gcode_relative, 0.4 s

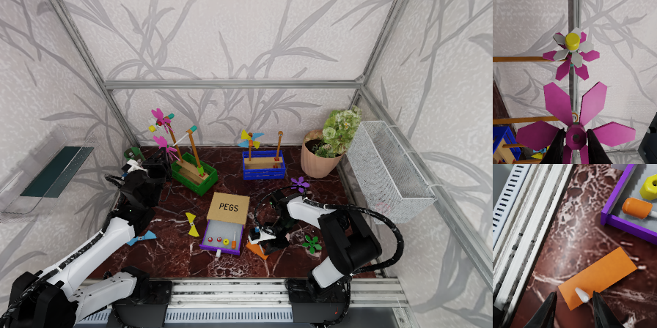R 137 -131 57, -37 48 -80, 91 34 -21, 36. L 370 226 346, 100 -1 6, -6 1 100, 20. Camera -134 -61 878, 65 0 -76, -1 -100 0

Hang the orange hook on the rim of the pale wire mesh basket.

T1 G91 G1 X-4.0 Y4.2 Z-8.4 A-0.8 B2.9 C0.9 S36.3
T2 G91 G1 X2.7 Y0.7 Z0.2 A0.0 B0.0 C0.0 S0.0
